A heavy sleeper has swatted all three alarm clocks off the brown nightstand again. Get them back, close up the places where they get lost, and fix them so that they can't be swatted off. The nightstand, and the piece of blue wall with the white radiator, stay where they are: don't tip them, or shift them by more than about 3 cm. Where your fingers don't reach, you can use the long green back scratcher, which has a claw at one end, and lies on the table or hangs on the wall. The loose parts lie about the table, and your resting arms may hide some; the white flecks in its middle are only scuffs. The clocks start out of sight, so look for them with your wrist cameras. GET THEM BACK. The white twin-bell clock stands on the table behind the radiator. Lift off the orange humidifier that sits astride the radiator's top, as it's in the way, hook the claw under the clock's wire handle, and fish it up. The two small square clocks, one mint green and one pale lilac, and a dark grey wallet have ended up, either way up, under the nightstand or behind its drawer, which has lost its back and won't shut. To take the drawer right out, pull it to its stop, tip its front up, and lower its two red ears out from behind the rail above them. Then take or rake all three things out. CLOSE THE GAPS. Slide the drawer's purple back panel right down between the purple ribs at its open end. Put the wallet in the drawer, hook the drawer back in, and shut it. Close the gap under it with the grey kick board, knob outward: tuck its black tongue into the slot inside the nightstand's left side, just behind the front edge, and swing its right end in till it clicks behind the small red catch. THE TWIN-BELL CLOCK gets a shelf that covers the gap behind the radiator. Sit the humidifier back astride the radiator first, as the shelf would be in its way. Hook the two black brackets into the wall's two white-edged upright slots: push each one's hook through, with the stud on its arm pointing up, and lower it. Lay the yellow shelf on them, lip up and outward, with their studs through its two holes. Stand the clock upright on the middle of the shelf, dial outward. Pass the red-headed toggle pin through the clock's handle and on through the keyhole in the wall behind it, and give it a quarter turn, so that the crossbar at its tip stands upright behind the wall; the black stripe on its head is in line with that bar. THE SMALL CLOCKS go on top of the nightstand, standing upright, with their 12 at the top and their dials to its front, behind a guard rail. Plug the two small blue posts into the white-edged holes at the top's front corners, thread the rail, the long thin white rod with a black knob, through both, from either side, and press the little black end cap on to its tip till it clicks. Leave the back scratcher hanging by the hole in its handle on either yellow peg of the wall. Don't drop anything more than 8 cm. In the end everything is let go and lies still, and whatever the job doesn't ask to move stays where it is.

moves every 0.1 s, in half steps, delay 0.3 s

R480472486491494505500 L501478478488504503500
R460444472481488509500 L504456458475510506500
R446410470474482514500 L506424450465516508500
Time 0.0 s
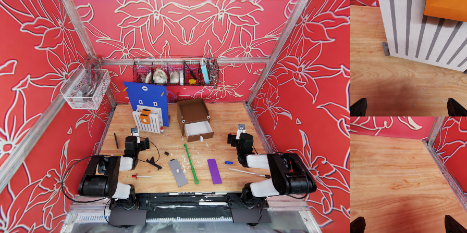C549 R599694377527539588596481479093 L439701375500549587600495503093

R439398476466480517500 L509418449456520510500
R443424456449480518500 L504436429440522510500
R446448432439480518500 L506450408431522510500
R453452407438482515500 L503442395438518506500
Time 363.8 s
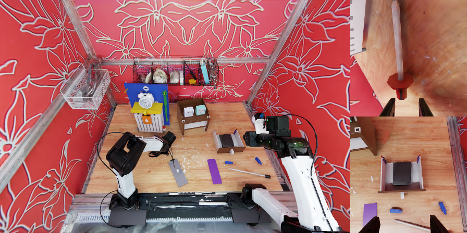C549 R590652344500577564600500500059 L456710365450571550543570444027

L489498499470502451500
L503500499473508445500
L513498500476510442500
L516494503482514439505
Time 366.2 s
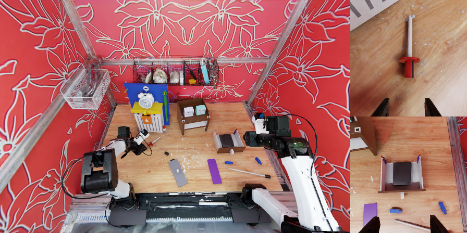C549 R590652344500577564600500500059 L446707363539582541573499432040

L512484508508506493500
L508486506507504494500
L505490504504502495500
L501492503
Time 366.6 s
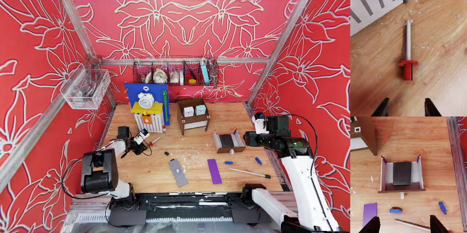C549 R590652344500577564600500500059 L447707363542581542572499431040

L499494502
L499496502
hold
hold
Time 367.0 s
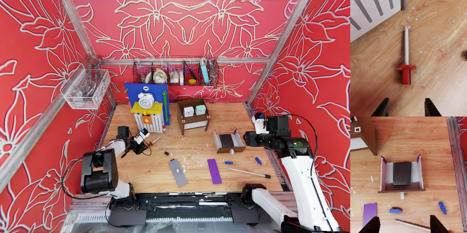C549 R590652344500577564600500500059 L448706364545579543571498430040

hold
L508512515502498501500
L516524527504496502500
L520532534505494503500
L520540529503492504500
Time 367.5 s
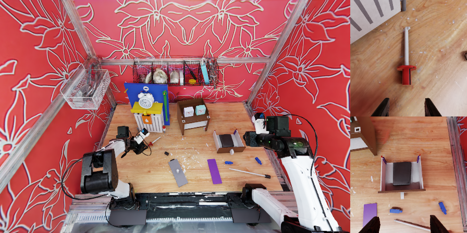C549 R590652344500577564600500500059 L448705364545578543571499430040

L513538524501492503500
L509534518498492504500
L507532510496494503500
L507532503495496502500
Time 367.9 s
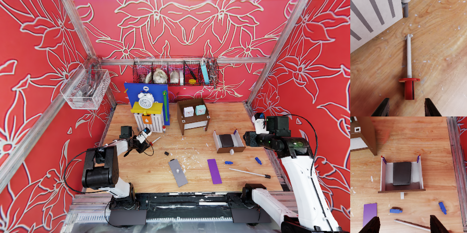C549 R590652344500577564600500500059 L451708368545577546571501430040

L507534499492498503500
L509536495492498503500
L510536493492498503500
L507528494492498503500
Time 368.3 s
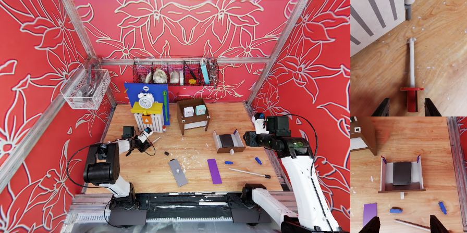C549 R590652344500577564600500500059 L452710370544576547572502431040

L503526493492498503500
L501522494494498504500
L501522494494498504500
L501522494494498504500
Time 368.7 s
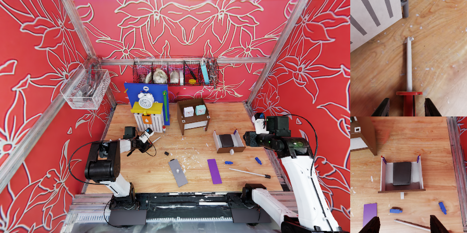C549 R590652344500577564600500500059 L454712370545577546571501430040

L501522494494498504500
L501518494495498502500
L500512496
L499506497
hold
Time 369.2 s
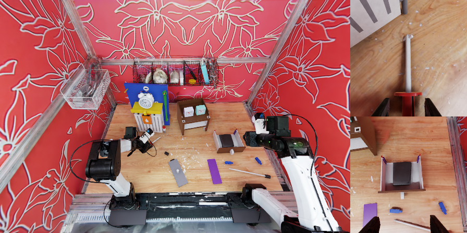C549 R590652344500577564600500500059 L454713370544578545571500430040

hold
hold
L501500498500500500460
L501500498500500500460
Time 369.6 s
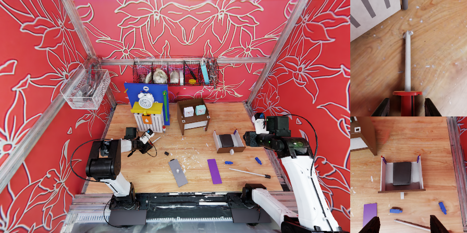C549 R590652344500577564600500500059 L454714370543578545572500431040

L500500500500500500481
L500500500500500500487
L500500500500500500487
L500500500500500500487
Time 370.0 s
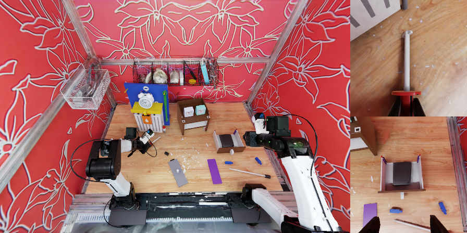C549 R590652344500577564600500500059 L454715370543578545572500431013

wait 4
L488484483489492506490
L475468468477486511490
L475426468485482522490
L482388476497482530490
L490362480507482537490
L486358478510480540490
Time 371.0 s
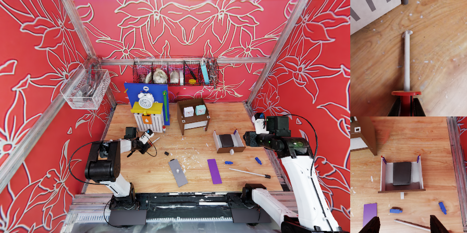C549 R590652344500577564600500500059 L453714368541581543574498432013

L480362473508476544490
L473368468507472547490
L472364469511468547490
L471358473518466546490
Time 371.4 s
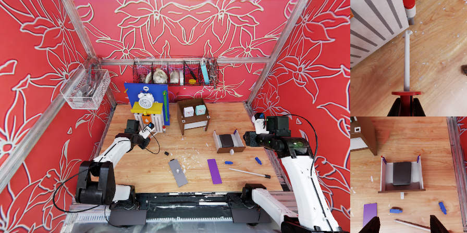C549 R590652344500577564600500500059 L453694367526583549576514437014

L469358481524466542490
L467358487530464540490
L465366495534462536490
L467372500538460533490
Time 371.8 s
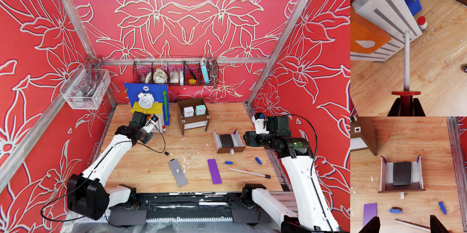C549 R590652344500577564600500500059 L455670364502581558575537446014

L463382509538458531490
L462386515541456530490
L457392544536456521490
L457394568531458514490
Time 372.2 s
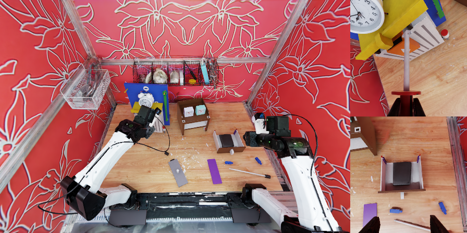C549 R590652344500577564600500500059 L456652364485571569574555460014

L462422562523466508490
L463452540514476507490
L468472516509484504490
L472470513510486502490
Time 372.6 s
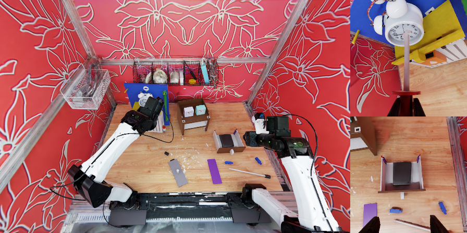C549 R590652344500577564600500500059 L455637372465556575571568483014

L477470511508488502490
L480472506508490502490
L481474502508492502490
L480474500508492502490
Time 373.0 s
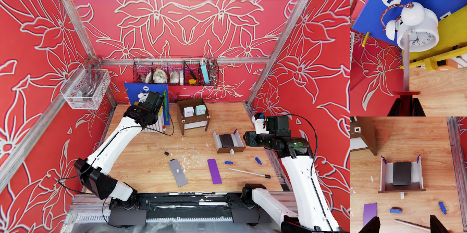C549 R590652344500577564600500500059 L453636376460554574571569488014

L480474500508492502490
L480474500508492502490
L483478499508494502490
L487484499506496501490
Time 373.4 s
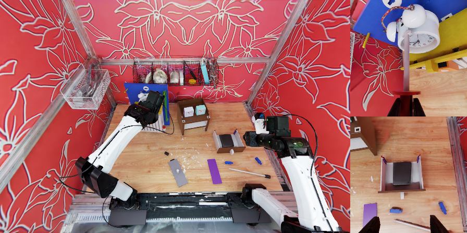C549 R590652344500577564600500500059 L453636377460554574571569488014

L495490497
L496490498
L499492497
L501492498
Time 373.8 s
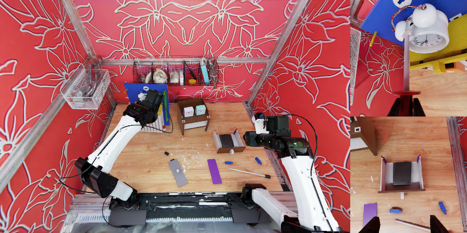C549 R590652344500577564600500500059 L451634377457552574570570492014

L500496500
hold
hold
hold
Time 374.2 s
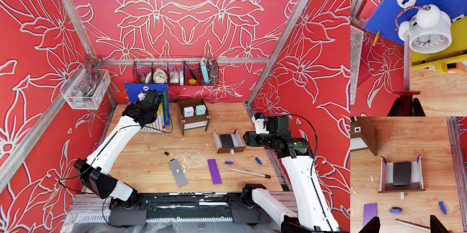C549 R590652344500577564600500500059 L450632377456551574571570493014

hold
hold
L500504500
L503504499
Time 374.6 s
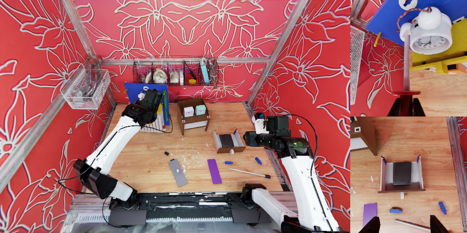C549 R590652344500577564600500500059 L450632377457550575571570494014

L503504499
L503504499
L504504506
L505504513
L506502520496500498490
L507502528
L508502530
L510506527
L510504527
L510502527
L509502528
